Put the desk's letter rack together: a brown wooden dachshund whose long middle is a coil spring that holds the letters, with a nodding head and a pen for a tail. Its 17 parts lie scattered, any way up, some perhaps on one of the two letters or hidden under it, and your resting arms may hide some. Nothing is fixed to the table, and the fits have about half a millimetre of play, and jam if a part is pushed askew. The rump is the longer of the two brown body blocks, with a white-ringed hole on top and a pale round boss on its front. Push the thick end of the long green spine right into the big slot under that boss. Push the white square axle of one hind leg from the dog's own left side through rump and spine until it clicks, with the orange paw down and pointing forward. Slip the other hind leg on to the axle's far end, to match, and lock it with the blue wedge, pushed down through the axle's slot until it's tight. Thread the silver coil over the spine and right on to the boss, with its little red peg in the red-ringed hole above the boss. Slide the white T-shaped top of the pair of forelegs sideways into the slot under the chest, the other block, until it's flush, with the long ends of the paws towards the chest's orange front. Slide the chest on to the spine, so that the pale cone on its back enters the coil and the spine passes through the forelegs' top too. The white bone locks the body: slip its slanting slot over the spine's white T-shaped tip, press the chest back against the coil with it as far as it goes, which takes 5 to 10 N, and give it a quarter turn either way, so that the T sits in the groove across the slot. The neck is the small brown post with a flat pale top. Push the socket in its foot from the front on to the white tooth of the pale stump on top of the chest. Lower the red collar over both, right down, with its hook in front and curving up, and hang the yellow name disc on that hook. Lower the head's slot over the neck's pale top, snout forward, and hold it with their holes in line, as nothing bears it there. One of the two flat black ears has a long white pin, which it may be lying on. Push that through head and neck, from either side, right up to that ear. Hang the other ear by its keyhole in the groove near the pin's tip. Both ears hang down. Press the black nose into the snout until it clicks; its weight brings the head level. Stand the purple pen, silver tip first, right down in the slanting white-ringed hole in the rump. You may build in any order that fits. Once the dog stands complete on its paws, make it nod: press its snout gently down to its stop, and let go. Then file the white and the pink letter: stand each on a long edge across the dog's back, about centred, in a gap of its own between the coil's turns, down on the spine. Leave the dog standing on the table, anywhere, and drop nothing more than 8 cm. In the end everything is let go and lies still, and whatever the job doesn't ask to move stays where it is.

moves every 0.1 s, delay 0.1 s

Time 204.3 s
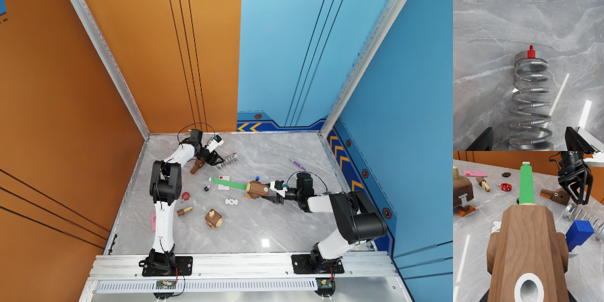C552 R540702351407526525520481596052 L490707404571567522550475417066

R497493493500495504490
R498495495500496503490
R499496498 L499501499
R499498500
hold
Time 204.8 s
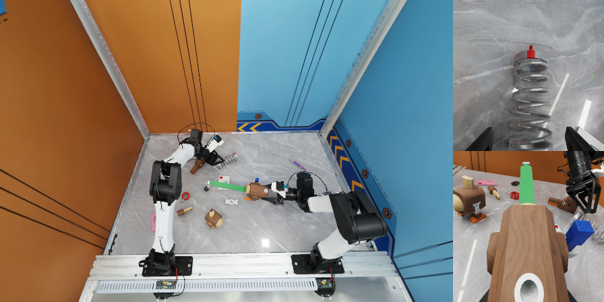C552 R539700348404522519515482597052 L490707404571567522550474417066

R500500502
R500500502
R500500502
R500500502
R500500502
R500500502
R500500502
R500500502
hold
L505505501
L510509502
L515514504500500501500
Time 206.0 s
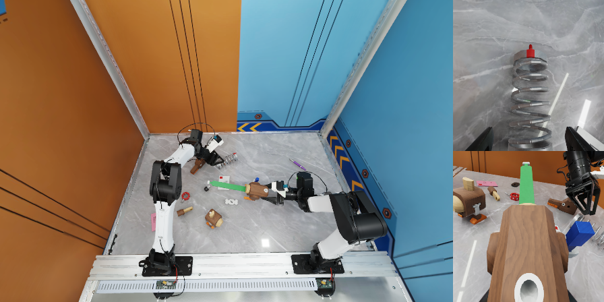C552 R538700348404521519515482597052 L490707404571567522550474417066

L519520506
L518525508
L515532509499498502500
L510538509497497503500
L508539508497497503500
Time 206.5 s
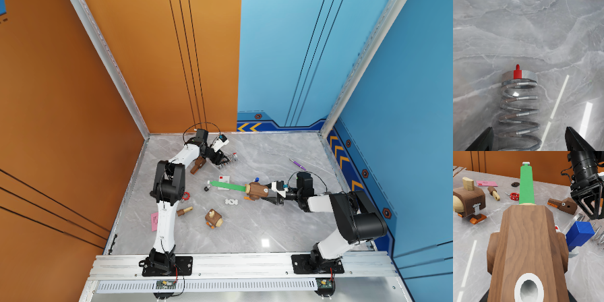C552 R538700348404522519515482597052 L498708405573565522547476415066

L507534508497497503500
L506530508498497503500
L504527507498497503500
L501526506498497503500
L499527505497497503500
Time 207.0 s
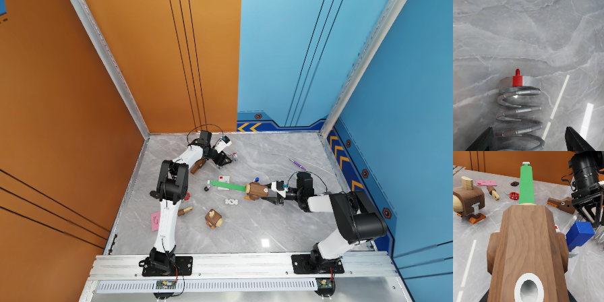C552 R539700348404522519516482597052 L501710406572565522547476415066

L498527504497497503500
L498527504497498503500
L498527504497498503500
L498527503497498503460
L498524501497498503460
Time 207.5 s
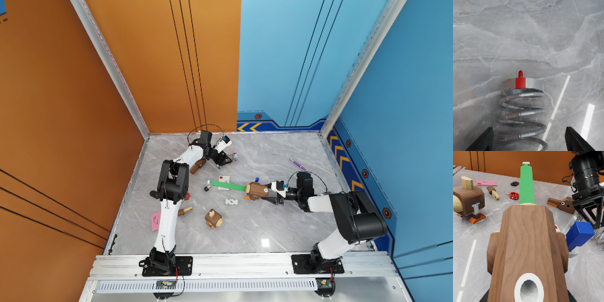C552 R539700348404522519516482597052 L501712407572566522548476416057

L498515500498498502460
L498514499498499502460
L498514498498499502460
L498513498498500502460
L498513498
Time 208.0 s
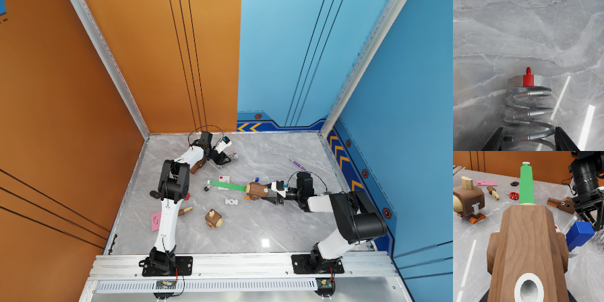C552 R539700348404522519516482597052 L501713408572566523549476416047

L498513497
L498513497
L498513497
L498512497
L498513497
L498513497
L498513497
L498513496
L498513496
L498513496498500502490
L498513496498500502490
L498513496498500502490
L499502499499500501490
L500492501500500500490
L500480501
R500500500500500501490 L500467501
L487451495503502503490
R500500500501499502490 L474435489506505505490
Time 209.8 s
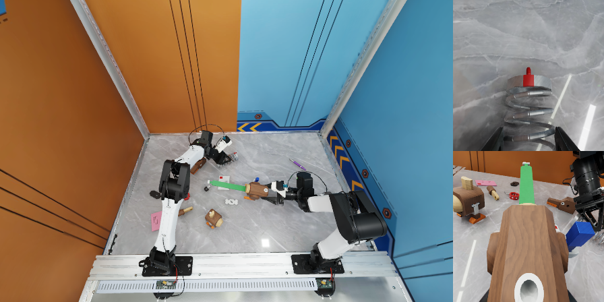C552 R539700349404522519516482597052 L501713408570568523550476417047

L460426478511511507490
R500499498 L447416470516514509490
R500499497 L441413463519518509490
R501499497 L442420455520520510490
R501500496 L448436445517523511490
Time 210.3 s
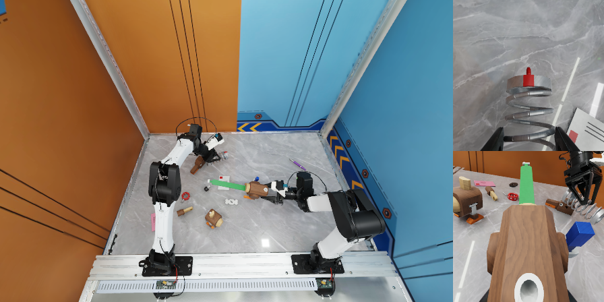C552 R538700349404521520516481597052 L484698401563575521543490410047

R501500497 L451449438514524511490
R500501497 L455454433513526510490
R500501497 L457454430513526509490
R500502498 L462453427513527508490
R500501498 L467454424512528507490
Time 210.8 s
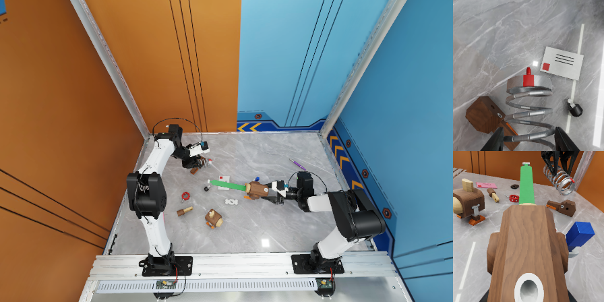C552 R539700349404520519515481597052 L463686380554583515515508402047

L476460428510526505490
L483466432508524504490
L498474445506518501490
L509479457505513499490
L514481470504508498490
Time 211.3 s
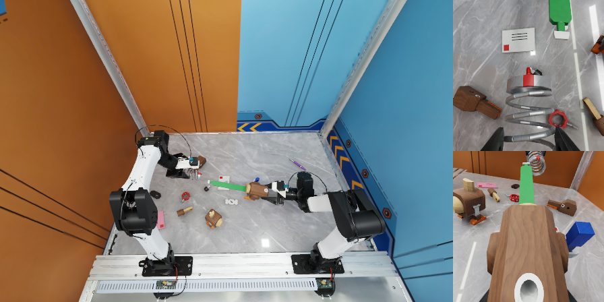C552 R539700348404520519515482597052 L456680362550586509491515402047

L514481479504505497490
L511480485504503496490
L507479487504501496490
L505478489504500496490
L505478489504500496490
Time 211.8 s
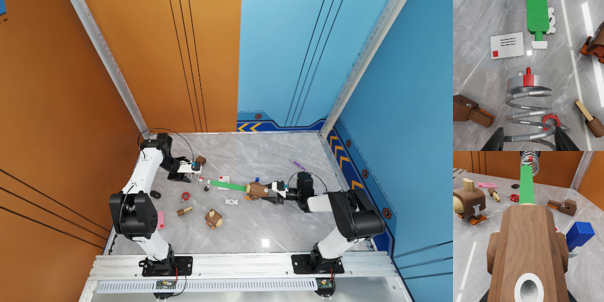C552 R539700348404520519515482597052 L458681359550587505486514402047

L505478488504500496490
L505478488504501496490
L505479489504501496490
L505485491502500496490
L505491494500500496490
L503497497499500497490
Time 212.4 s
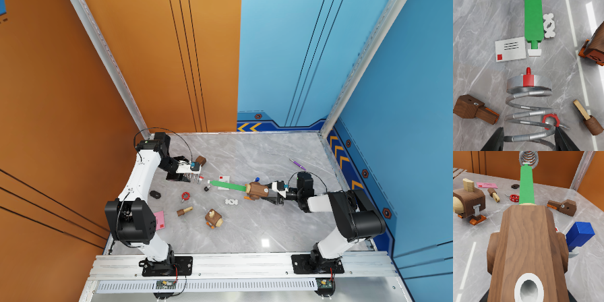C552 R539700348404520519515481597052 L459676356551585509486519403047

L502500499
hold
hold
hold
hold
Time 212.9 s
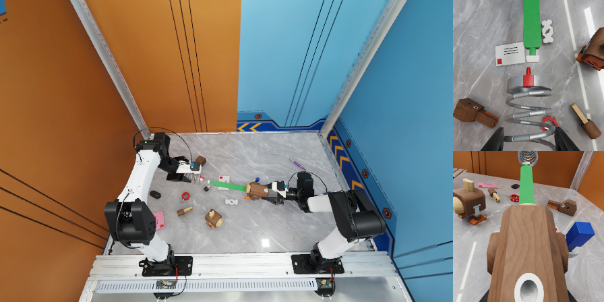C552 R539700348404520519515482597052 L460675356553584509486519403047

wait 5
L502502499501501499490
L504502499502503498490
L509502498502503498490
L512500500504503497490
L513499500504502498490
L512497501504501498490
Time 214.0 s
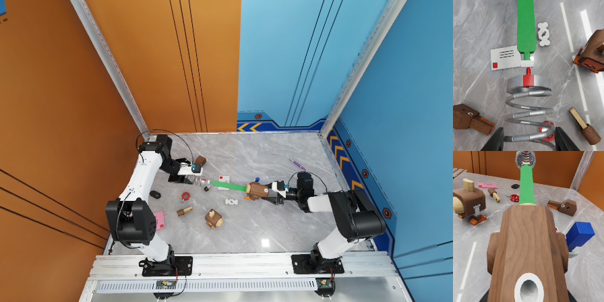C552 R539700348404520519515482597052 L462678354554584506484517403047

L509494503505500499490
L508494503504499499490
L508495502503499499490
L509496501503499499490
L512497501503499499490
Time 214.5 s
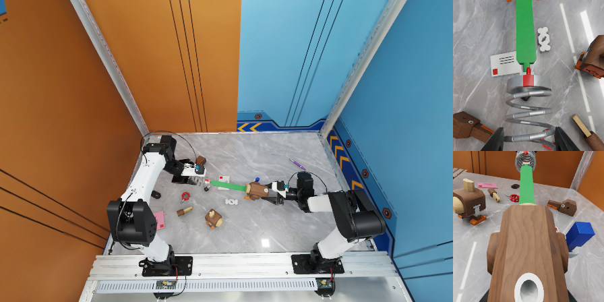C552 R539700348404520519515482597052 L465679354555583506482519403047

L514497501503499500490
L518497501503498500490
L520499501503498500490
L526501501504497500490
L530503502504497500490
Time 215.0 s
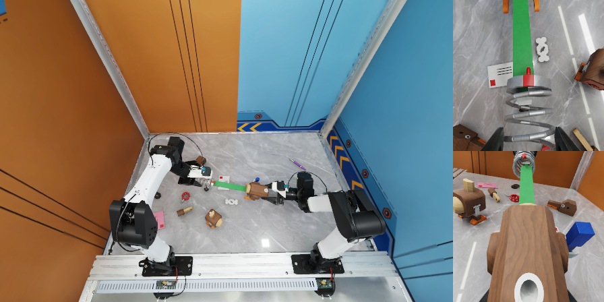C552 R539700348404520519515482597052 L472681353556583504481518403047

L536504503504497500490
L538505505504496501490
L539507505504495501490
L540508505504495501490
L540509505503495501490
